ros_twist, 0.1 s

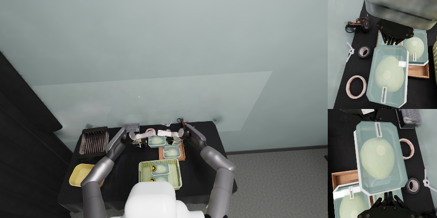R 607 -60 137, 35 49 -80, 94 -18 30, 0. L 607 89 134, 35 -48 -81, -94 -20 -29, 0. Camera -86 -53 1283, 67 0 -75, -4 -100 -3

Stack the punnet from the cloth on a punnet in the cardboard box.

right_twist: {linear: {x: 0.082, y: -0.241, z: -0.001}, angular: {x: 0.00, y: 0.00, z: 0.00}}
right_gripper: {position: 0.000}
left_twist: {linear: {x: 0.086, y: -0.241, z: -0.007}, angular: {x: 0.00, y: 0.00, z: 0.00}}
left_gripper: {position: 0.000}
